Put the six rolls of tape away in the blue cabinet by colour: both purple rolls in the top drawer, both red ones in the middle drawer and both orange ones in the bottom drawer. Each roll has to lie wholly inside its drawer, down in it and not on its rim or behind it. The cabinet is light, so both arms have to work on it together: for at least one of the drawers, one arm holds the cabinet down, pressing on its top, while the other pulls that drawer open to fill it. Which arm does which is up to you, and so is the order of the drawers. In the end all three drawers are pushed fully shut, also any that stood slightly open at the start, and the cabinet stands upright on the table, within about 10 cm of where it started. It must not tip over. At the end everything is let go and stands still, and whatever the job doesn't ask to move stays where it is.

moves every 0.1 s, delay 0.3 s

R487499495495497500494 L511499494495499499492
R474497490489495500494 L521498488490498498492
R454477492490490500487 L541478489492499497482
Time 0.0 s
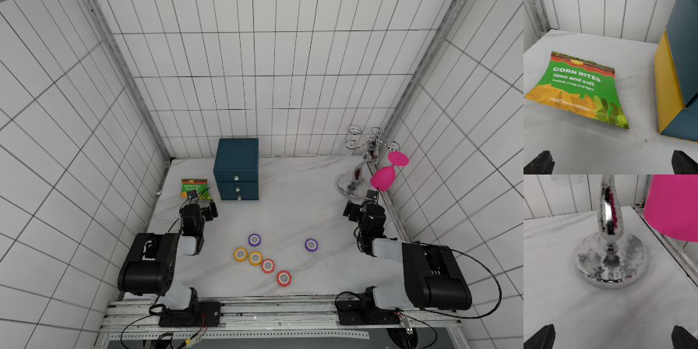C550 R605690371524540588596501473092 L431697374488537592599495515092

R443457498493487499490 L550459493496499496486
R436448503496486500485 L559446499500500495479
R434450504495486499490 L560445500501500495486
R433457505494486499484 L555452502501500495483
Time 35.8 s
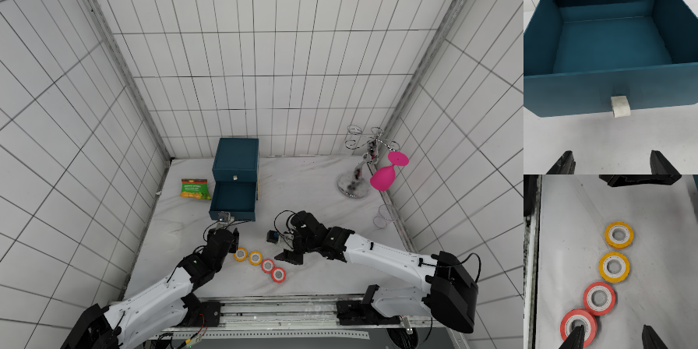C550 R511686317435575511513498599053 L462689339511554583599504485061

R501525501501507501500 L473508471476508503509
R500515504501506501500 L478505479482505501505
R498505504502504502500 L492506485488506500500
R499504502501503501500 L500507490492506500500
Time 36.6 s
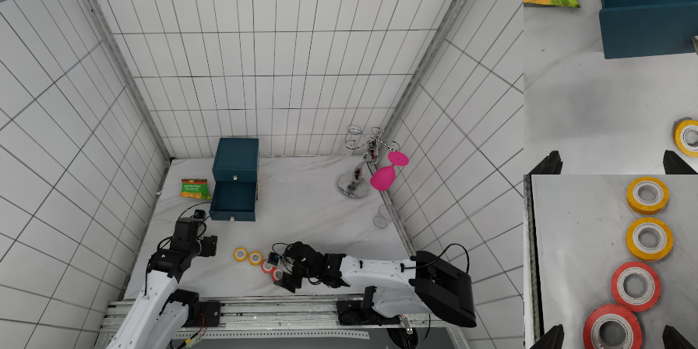C550 R512703308436576515523500597078 L443687328509580560599501484079

R501504499 L504502499499503499500
L502500499
hold
hold
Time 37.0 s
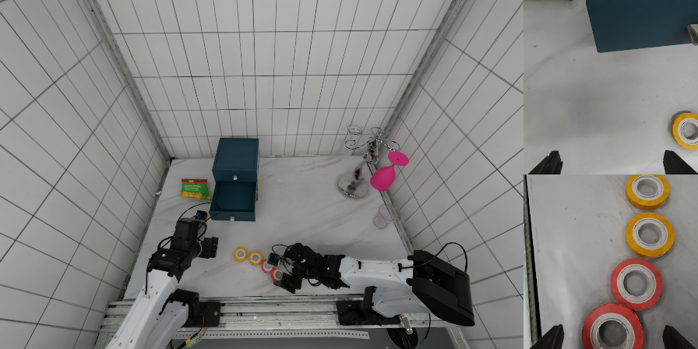C550 R512704308437576516524500597078 L445688327511581558598500481079

hold
hold
R500505500501500501500
R498510501502499503500
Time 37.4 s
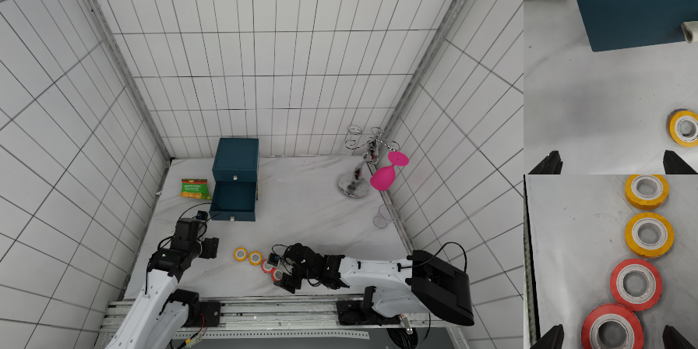C550 R512705308437576516524500597078 L445688327512581557598499480079

R500514500501499501500
R500513499500499500500
R498504501
R497499502
R497498502
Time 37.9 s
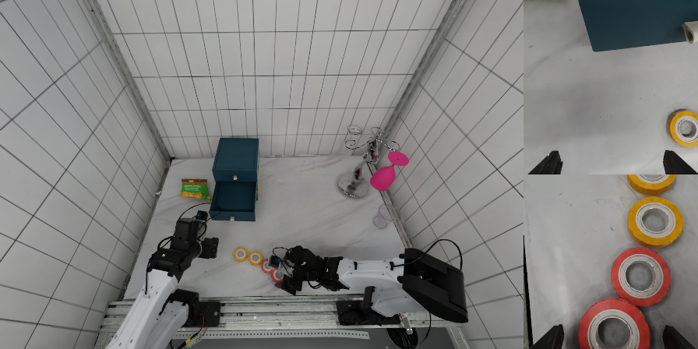C550 R513709307438577516524500597078 L445688327512581557598499480079

R498498501
hold
hold
R499501501501500501481
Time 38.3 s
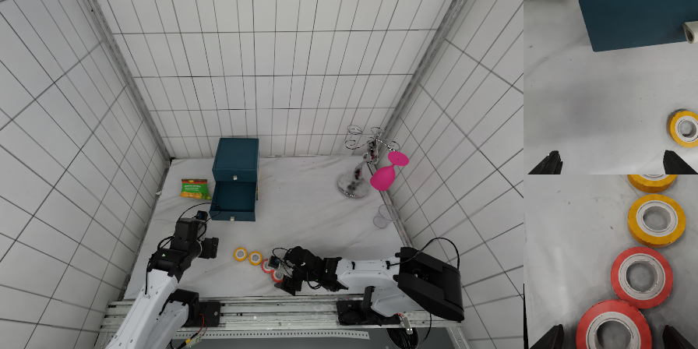C550 R513710308438576516524500597078 L445688327512581557598499480079

R499502501501500501481
R500504500500500500467
R500503500500500500477
R508493496498500495460
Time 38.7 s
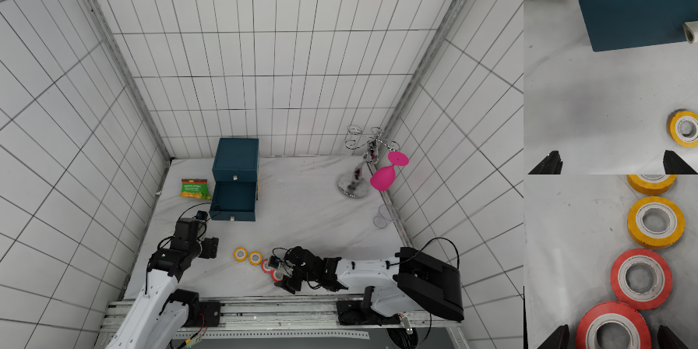C550 R513710308437576516524499597060 L445688327512581557598499480079

R516483492496499490460
R508458499497494493460
R494434508499489498490
R482426522500484502490
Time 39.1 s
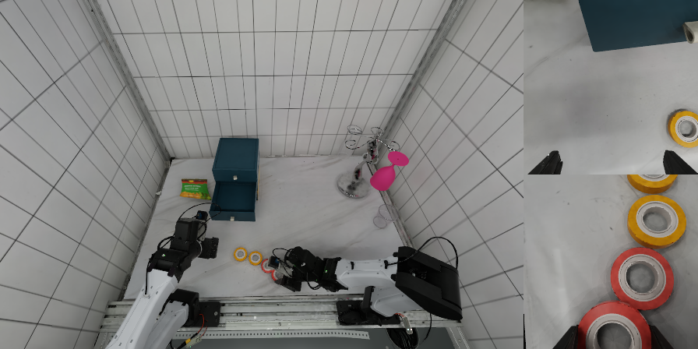C550 R514710307439578515524500597053 L445688327512581557598499480079

R479430530500482503490
R478441534500482501490 L516503497499514501500
R477451534499481500490 L532506494499527501500
R473455537499482500490 L545508491499537502500
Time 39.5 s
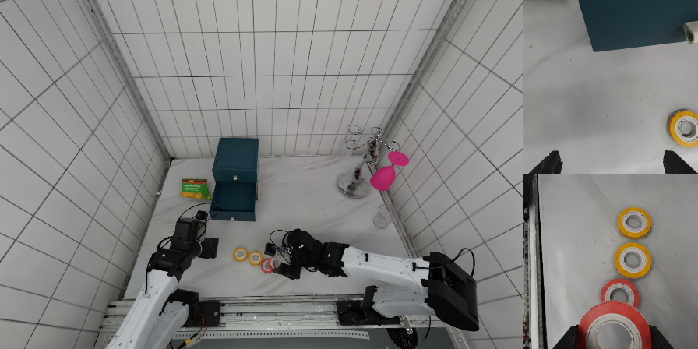C550 R507685317434574513516497599053 L445688327512581557598499480079

R471455541499483502490 L552511489499542502500
R466461546500485503490 L553511490499543502500
R464468549500487503490 L553511490500542501500
R459482552500490503490 L553511490501543501500
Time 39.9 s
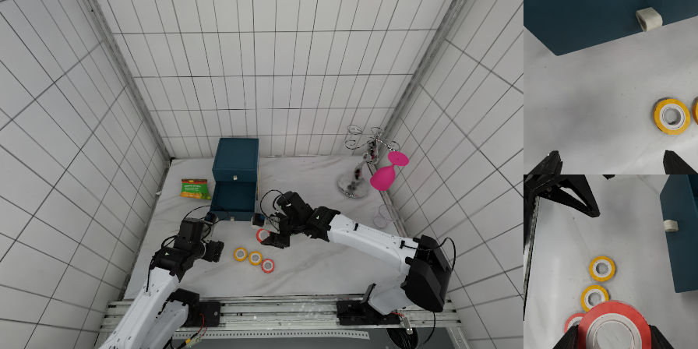C550 R497670332431572508505494600053 L452689326523582552591501459079

R456492555501493503490 L553508490502543501500
R456510552501496502490 L553507490502543501500
R456523549501497502490 L554503491503543500500
R462533537501498502490 L554504490503543500500
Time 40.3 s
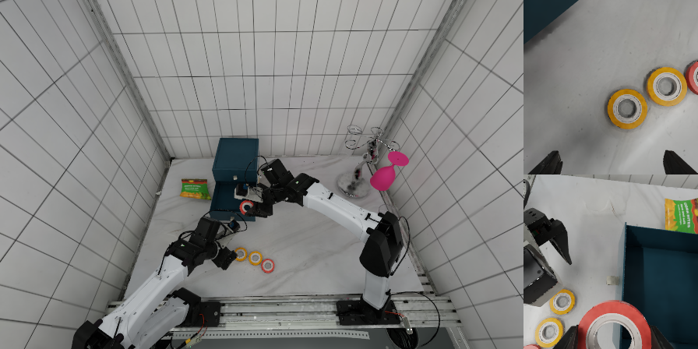C550 R480660356426568506497488599053 L468696322539587531562500422079

R466536529501499502490 L552505488502543500500
R475535516 L551506487502543500500
R478528511502499503490 L551507487502543500500
R485526505501499502490 L548509488501539500500
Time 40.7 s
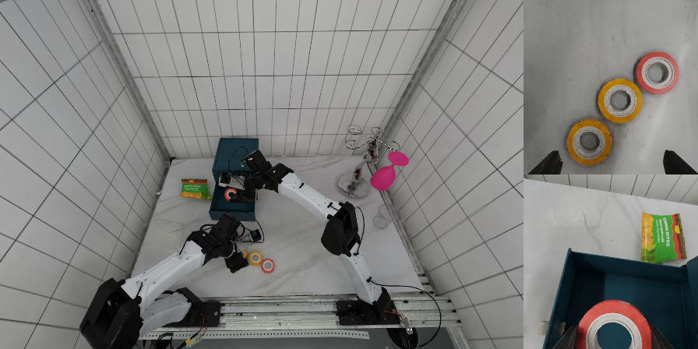C550 R467669370425566507496486599053 L481699321544589514530500405079

R487527500500499501490 L545511488500534500500
R490523497 L531517490499524499500
R494518496 L519523491499515498500
R496510497 L509517492499509498500
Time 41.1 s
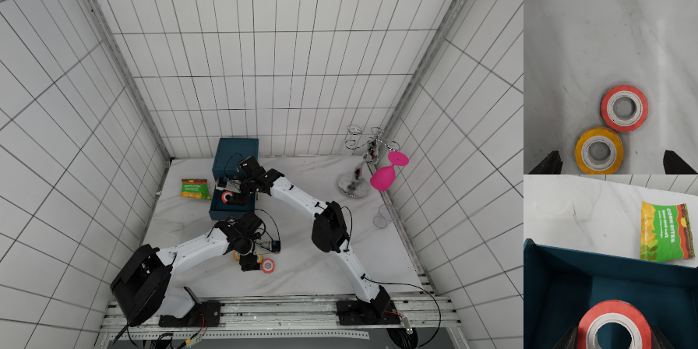C550 R462679374425566507496485599053 L496702320542591497491501400079

R498505498 L506511492498506498500
R498504498 L503507491497504499500
R498505498 L502507490497504499500
R499505498 L501507490497503499500
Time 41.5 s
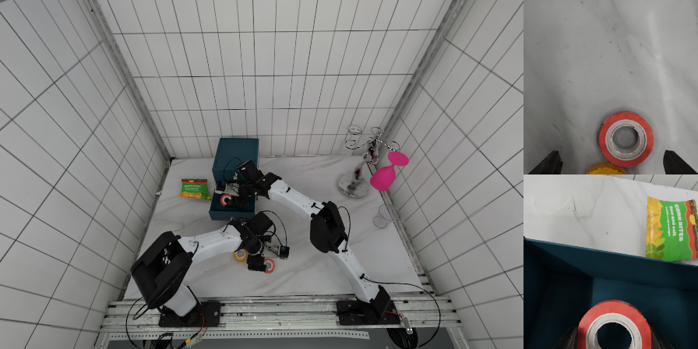C550 R460683374425566507496485599053 L502706320542591492477502403079

R499505498 L501507490496503500500
R499504498 L500506491496503500500
R499503498 L500504493497502500500
L500501496
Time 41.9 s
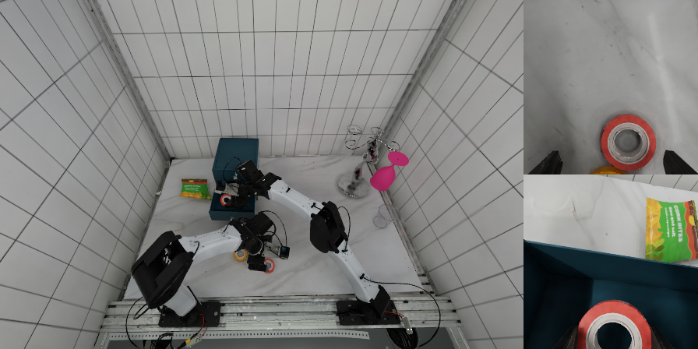C550 R460684374425566507496485599053 L502707320542590492476502403079

L500501497
L499500499
hold
hold
